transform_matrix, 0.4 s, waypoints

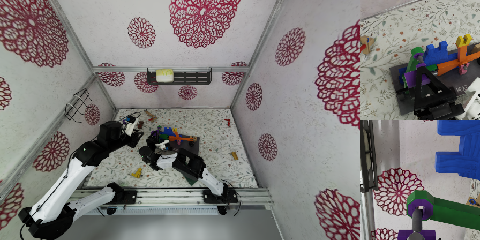R 346 96 183, 98 -18 2, 2 0 -100, 26. L 254 157 329, 72 -40 -57, -49 -87 0, 27. Camera -118 -61 887, 64 -1 -77, -1 -100 0
right matrix: -0.180 0.024 0.983 0.346 -0.984 -0.005 -0.180 0.096 0.000 -1.000 0.024 0.183; gripper: 0.026
left matrix: 0.500 -0.486 0.717 0.254 -0.279 -0.874 -0.399 0.157 0.820 -0.001 -0.572 0.329; gripper: 0.027

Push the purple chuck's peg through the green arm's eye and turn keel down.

right matrix: -0.180 0.023 0.983 0.350 -0.984 -0.009 -0.180 0.095 0.004 -1.000 0.024 0.182; gripper: 0.000
left matrix: 0.501 -0.486 0.717 0.254 -0.278 -0.874 -0.398 0.156 0.820 0.000 -0.573 0.329
